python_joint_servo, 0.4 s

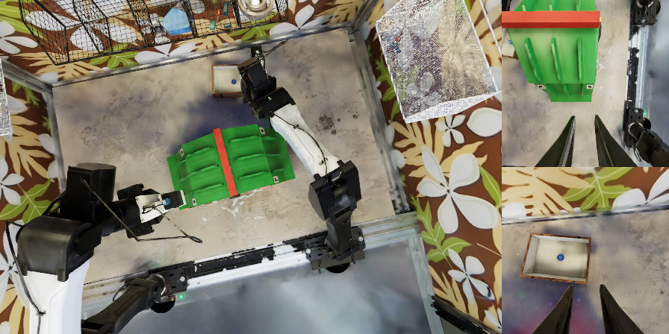R joints 17 131 111 -35 12 20, 566 -156 103, 59 -3 -81, -8 -100 -3, 35. L joints -21 91 104 -92 23 64, 252 137 283, 3 -42 -90, -100 -6 -1, 27. Camera 248 -70 867, 8 -2 -100, -21 -98 0
right.servo_j([0.302, 2.286, 1.944, -0.604, 0.202, 0.345])
right.gripper.move(0.035)
left.servo_j([-0.366, 1.584, 1.823, -1.610, 0.410, 1.111])
left.gripper.move(0.027)

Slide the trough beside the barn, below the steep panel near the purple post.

right.servo_j([0.311, 2.392, 2.043, -0.607, 0.277, 0.397])
left.gripper.move(0.028)
